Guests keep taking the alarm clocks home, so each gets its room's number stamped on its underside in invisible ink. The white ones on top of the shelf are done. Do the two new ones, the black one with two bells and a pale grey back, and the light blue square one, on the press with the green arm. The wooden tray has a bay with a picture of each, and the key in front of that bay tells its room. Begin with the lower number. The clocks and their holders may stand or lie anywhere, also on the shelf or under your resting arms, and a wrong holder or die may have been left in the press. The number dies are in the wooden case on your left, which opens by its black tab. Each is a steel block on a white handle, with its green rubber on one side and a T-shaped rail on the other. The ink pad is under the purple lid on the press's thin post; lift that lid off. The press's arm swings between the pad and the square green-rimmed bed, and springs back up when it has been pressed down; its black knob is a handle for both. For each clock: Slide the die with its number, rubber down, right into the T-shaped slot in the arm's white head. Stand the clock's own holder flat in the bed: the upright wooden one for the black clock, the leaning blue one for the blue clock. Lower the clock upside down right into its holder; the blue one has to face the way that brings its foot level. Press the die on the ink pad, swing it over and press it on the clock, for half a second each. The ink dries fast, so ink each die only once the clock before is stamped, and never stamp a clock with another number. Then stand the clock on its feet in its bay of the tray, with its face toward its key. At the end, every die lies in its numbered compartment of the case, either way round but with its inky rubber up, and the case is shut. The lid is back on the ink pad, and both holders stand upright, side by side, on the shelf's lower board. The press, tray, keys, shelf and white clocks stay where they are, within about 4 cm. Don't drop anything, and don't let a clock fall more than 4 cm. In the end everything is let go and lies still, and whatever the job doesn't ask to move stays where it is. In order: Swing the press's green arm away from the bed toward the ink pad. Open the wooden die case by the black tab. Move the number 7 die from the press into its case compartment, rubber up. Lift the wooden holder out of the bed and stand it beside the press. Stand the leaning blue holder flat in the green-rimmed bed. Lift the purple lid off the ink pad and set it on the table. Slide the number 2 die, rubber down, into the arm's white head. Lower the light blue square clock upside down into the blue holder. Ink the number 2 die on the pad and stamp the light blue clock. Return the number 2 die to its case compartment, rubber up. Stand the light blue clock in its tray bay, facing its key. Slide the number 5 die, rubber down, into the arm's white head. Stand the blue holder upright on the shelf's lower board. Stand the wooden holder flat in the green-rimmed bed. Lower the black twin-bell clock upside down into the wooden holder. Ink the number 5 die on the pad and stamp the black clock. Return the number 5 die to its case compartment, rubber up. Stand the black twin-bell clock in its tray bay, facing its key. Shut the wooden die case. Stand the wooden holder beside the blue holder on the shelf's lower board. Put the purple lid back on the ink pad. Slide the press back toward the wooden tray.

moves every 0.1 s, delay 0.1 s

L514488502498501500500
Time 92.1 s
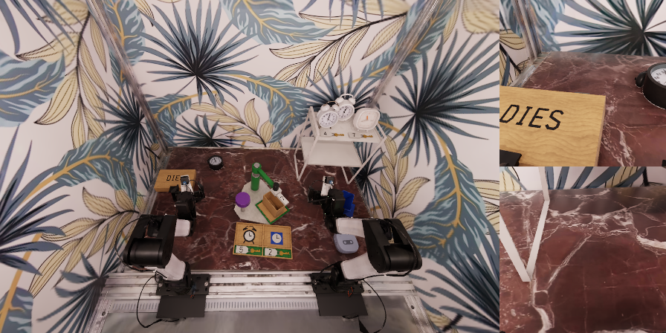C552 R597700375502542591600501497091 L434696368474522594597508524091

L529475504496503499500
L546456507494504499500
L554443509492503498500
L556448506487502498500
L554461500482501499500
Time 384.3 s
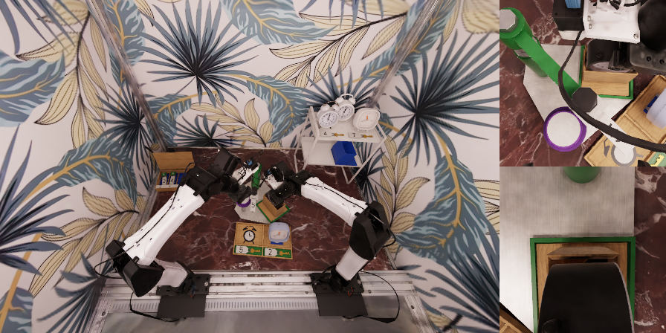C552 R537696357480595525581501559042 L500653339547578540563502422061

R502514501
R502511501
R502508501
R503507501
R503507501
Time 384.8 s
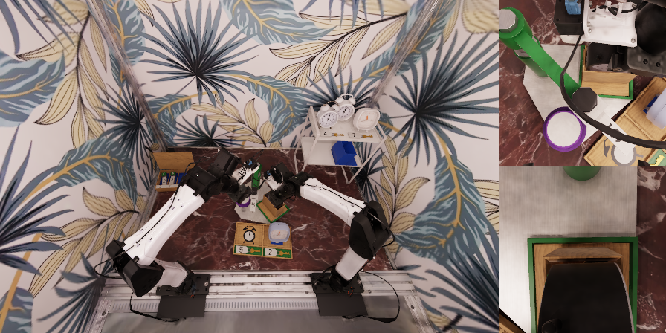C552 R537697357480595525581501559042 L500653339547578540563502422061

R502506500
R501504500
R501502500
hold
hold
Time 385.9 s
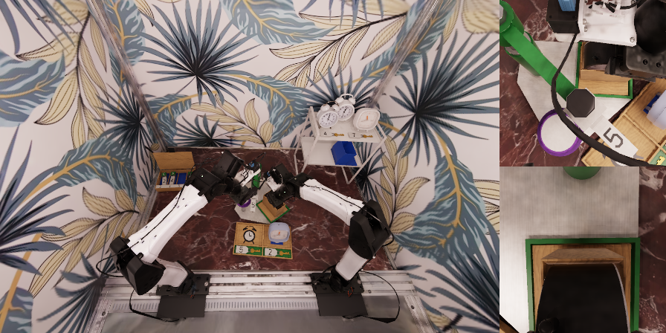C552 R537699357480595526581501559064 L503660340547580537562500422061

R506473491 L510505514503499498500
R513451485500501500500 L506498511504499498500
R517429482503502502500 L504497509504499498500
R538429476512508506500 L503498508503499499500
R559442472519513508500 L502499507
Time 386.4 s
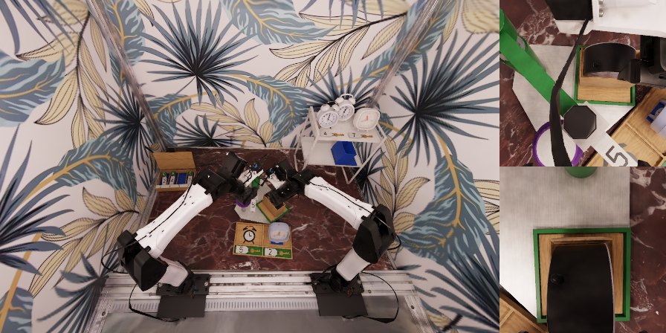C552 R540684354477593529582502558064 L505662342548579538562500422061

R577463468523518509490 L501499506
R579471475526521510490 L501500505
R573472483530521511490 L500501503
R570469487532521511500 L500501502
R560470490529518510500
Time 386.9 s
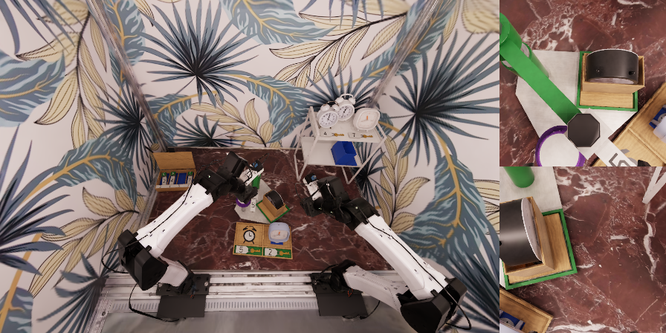C552 R576671340479573565595501530051 L505661343548578540563501422061

R550473492525514508500
R525480498517506504500
R506489501509499502500
R495493503505495500500
R495494503504496500500
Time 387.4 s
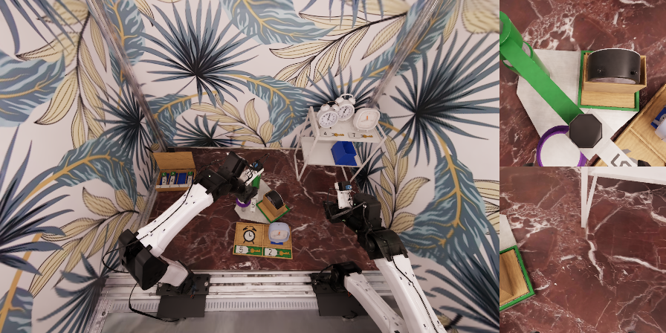C552 R587666338484561578598502519051 L505662343548578540563502422061

R496494502504497500500
R497495502504498499500
R498496501503499499500
R499496501
R500497500
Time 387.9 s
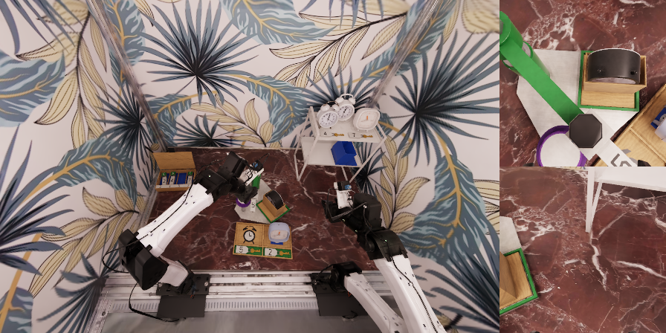C552 R586665338482559579598502521051 L505662343548578540563502422061

R500498500
hold
hold
hold
hold
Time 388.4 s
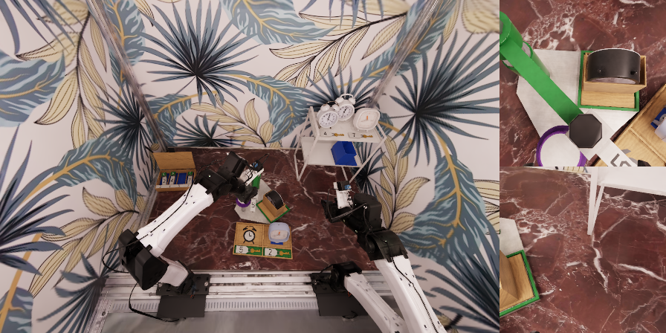C552 R586664338482558579598501521051 L505662343548578540563502422061

hold
L504508504
L508515507
L509517508
L510519509
L508519508500501500500
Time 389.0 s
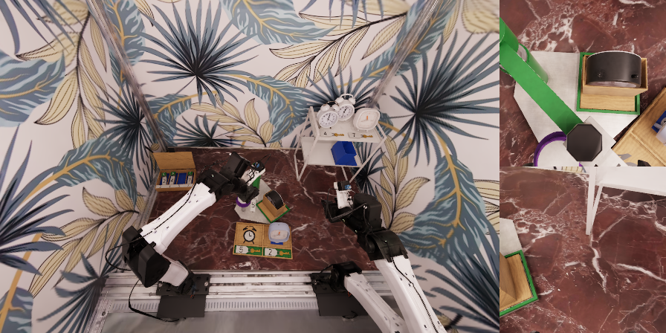C552 R586664338483558579598501521051 L508665345548578539563501422061

L508517508
L507516507
L505513505
L504512504
L504512503
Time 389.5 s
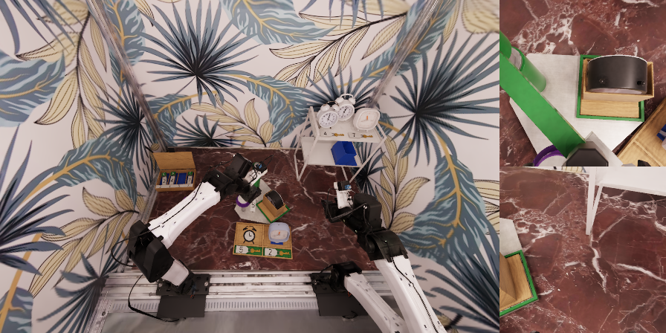C552 R586664338483558579598501521051 L509668347548578540562501422061

L505514504
L506515504
L504513503
L502511502
L501508501
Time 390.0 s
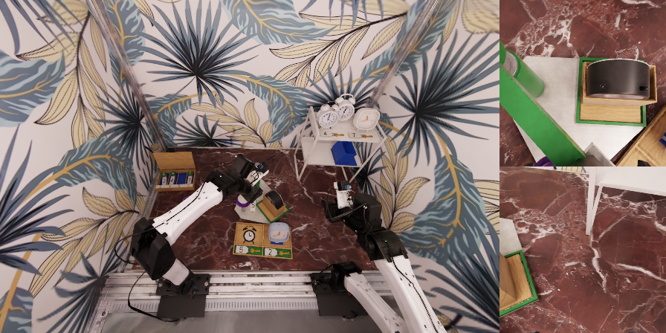C552 R586664338483558579598501521051 L511670348548578539562501422061

L500508500
L500508500
L500508500500500500475
L500506500500500500475
L500503500500500500486
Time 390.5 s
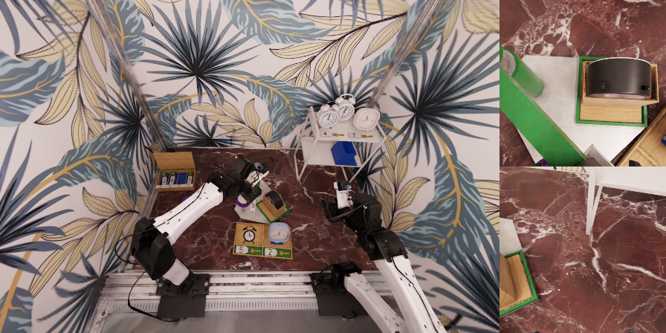C552 R586664338483558579598501521051 L511672348548578539562501422037

hold
hold
hold
L500500500500500500476
L500500500500500500476
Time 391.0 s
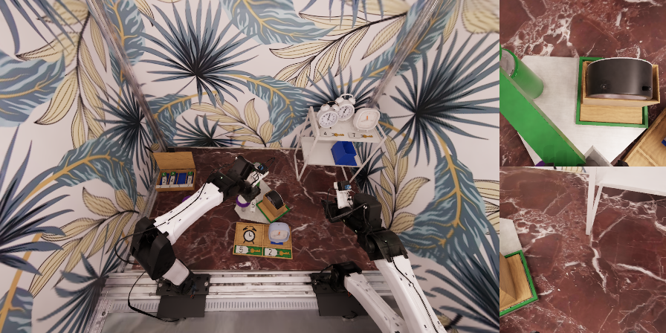C552 R586664338483558579598501521051 L511672348549578539562501421026

L499500500500500500486
L499501500500500500487
L499500500500500500487
L499500500500500500487
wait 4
L491500501500506501490
L484499503500512501490
L478499503500520501490
L474499504501523501490
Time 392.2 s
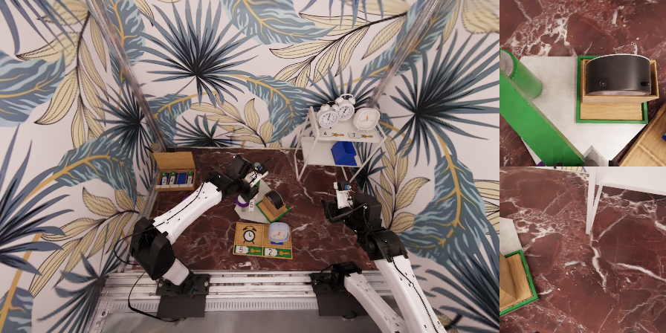C552 R586664338483558579598501521051 L508672349552578535555501416026

L475498505501523500490
L477498506500522500490
L485498504499516501490
L491498502499510501490
L496510501499504501490
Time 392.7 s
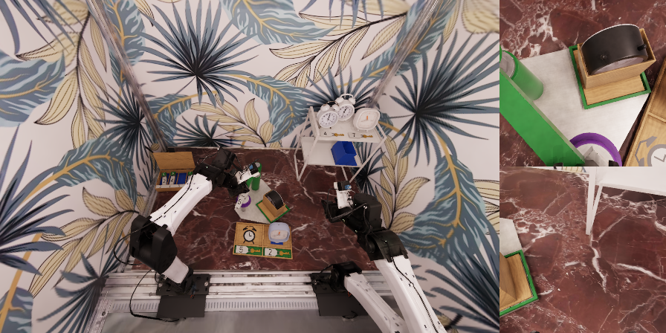C552 R586664338483558579598501521051 L500672351559577523534502406026

L498521501
L497531501
L497534501
L496531501
L496524501
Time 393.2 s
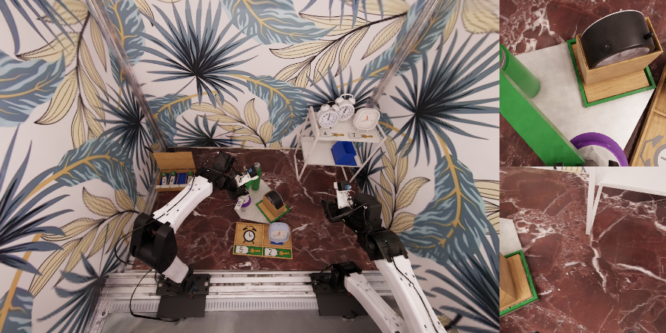C552 R586664338483558579598501521051 L500678351560576523534502406026

L495528500498502503490
L495531500498502504490
L495534500497502505490
L495537500497502506490
L494540500496502507490
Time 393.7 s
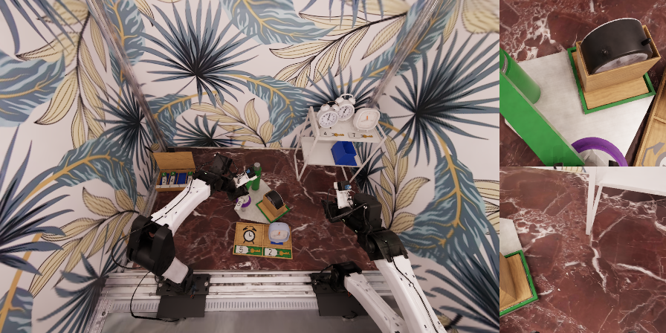C552 R586664338483558579598501521051 L500678351565572525534502406026

L494543500496501508490
L493545500496501509490
L492545501496501510490
L492545501495501510490
L492545501495501511490
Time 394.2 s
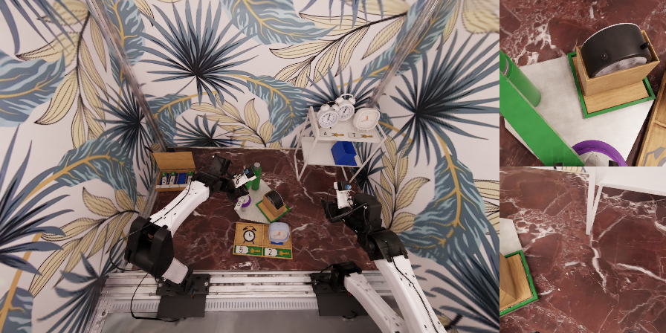C552 R586664338483558579598501521051 L500678351567570525534502406026

L492545501495501511490
L492544500495501511490
L492544501495501511490
L492544501495501511490
L492545501495501512490
L492544501495501511490
L492544500495501511490
L493531500495501511490
L494520500495501512490
L494507500495501512490
L495493500495501511490
L496484500496500509490
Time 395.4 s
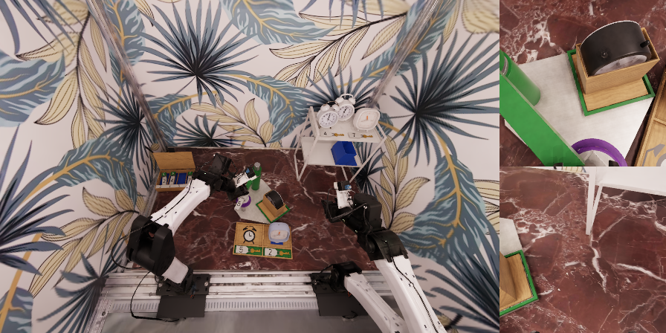C552 R586664338483558579598501521051 L500677352564573524533502406026

L496478500497500507490
L496486500497500505490
L496495500497500505490
L506497497498493502490
L514498493498487502490
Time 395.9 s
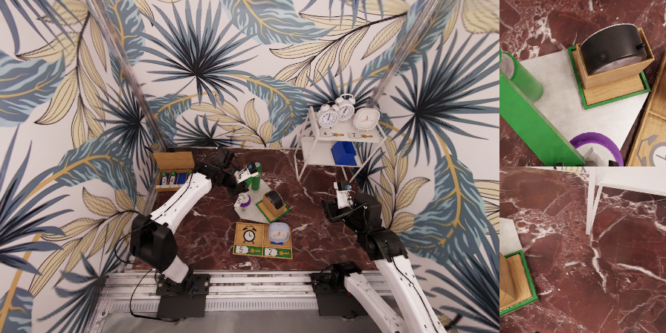C552 R586664338483558579598501521051 L500672352560577522533502406026

L521498493498479501490
L526498493499474500490
L529498495499472499490
L530498497499471499490
L530498499499471499490
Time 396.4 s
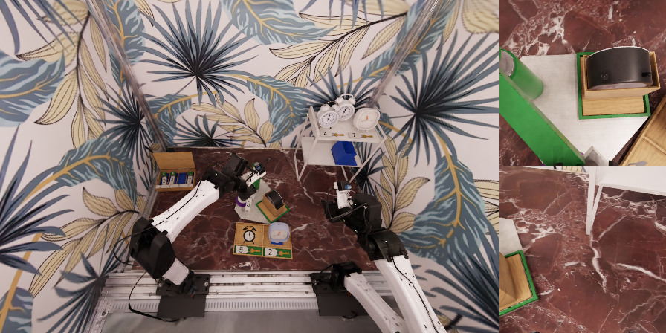C552 R586664338483558579598501521051 L512672349548578540562502422026

L529498501499471499490
L529498503499471499490
L529498505499471499490
L529498507499471500490
L528499508499472500490
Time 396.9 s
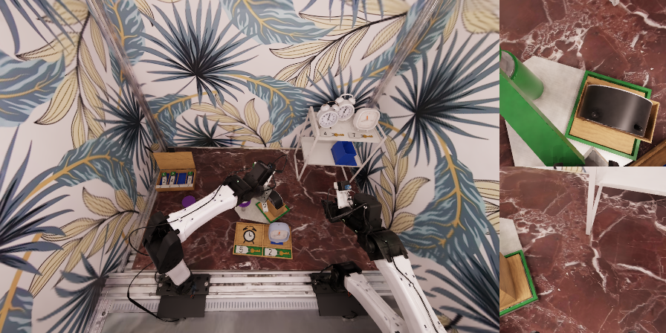C552 R586664338483558579598501521051 L523672349533578553584502445026

L527499510499472500490
L526499511499473500490
L523499512499474500490
L520499512499477500490
L512500507499485500490
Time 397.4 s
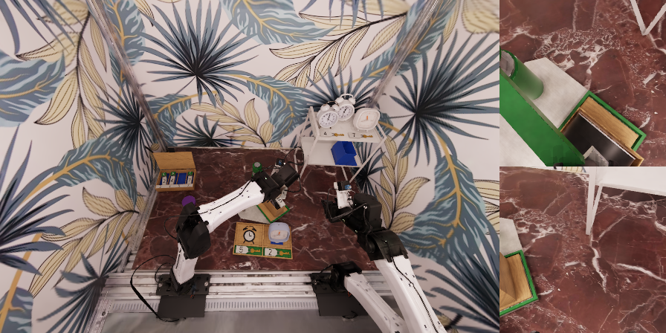C552 R586664338483558579598501521051 L535672354513578561597502477026

L506500502499492500490
L502510499
L502520499
L502531498
L502538498
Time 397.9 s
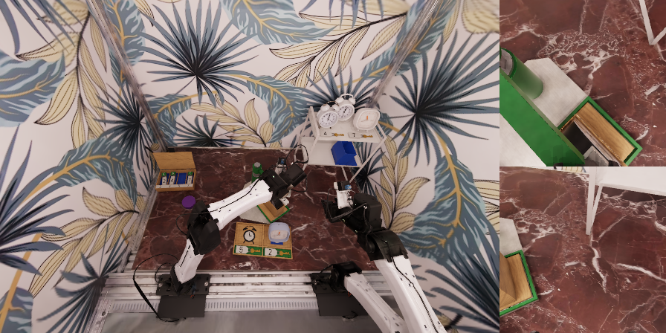C552 R586664338483558579598501521051 L536676355510578562598501482026

L502530498
L502529497
L502535496497498500490
L502540496496498501490
L501541496495498501490
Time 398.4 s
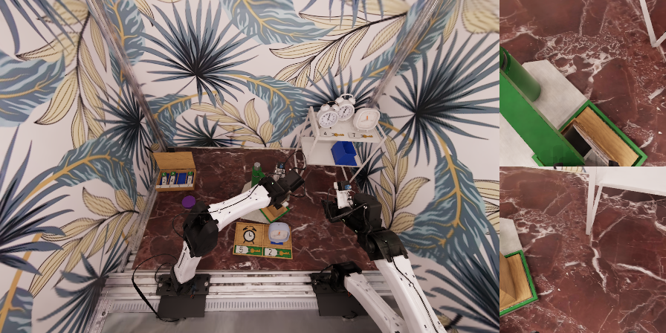C552 R586664338483558579598501521051 L536678355511573567598501482026

L502545494493498502490
L502548493491499502490
L503551493490499502490
L503554492489499502490
L503557492488499503490
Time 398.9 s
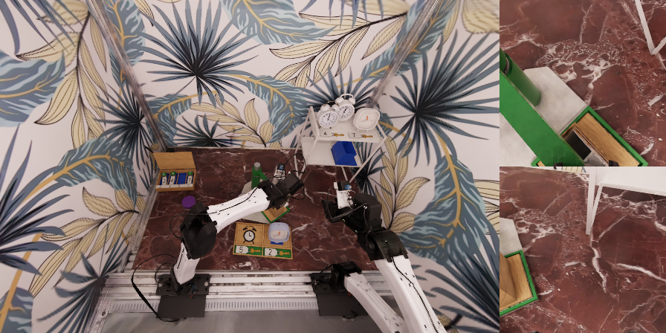C552 R586664338483558579598501521051 L536678355512570570598501483026

L503560491488499503490
L503560491487499503490
L503560491486499503490
L503560491485500503490
L503560491485500503490
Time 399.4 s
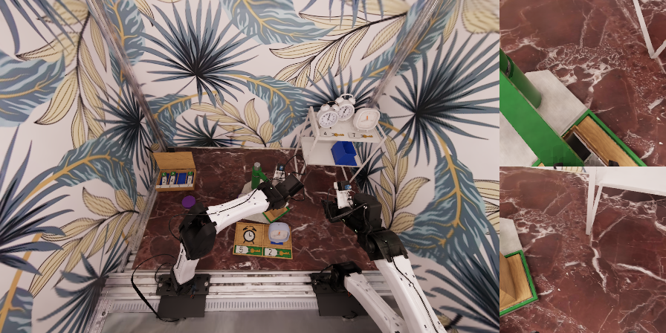C552 R586664338483558579598501521051 L536678355512569572599501483026

L503560491485500503490
L503560491485500503490
L503560491485500503490
L503560491485500503490
L503560491485500503490
L503560491485500503490
L503560491485500503490
L502546492485499503490
L502531493485499503490
L502515494485499503490
L501499495485500503490
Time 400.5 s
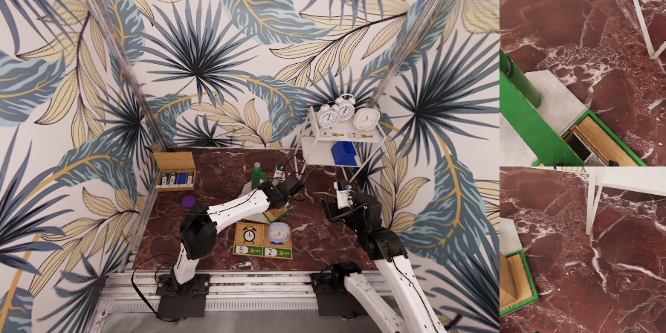C552 R586664338483558579598501521051 L537678355511570571599501484026

L500488494487500503490
L499481495490501502490
L499489495492501502490
L499498495493501501490
L493500491496507501490
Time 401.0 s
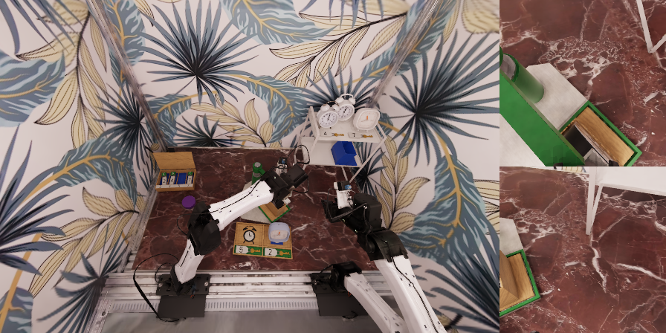C552 R586664338483558579598501521051 L537672355509576564599502484026

L487500487497514501490
L480500484497520501490
L478498483497524501490
L476497484497525501490
L475498485497526501490
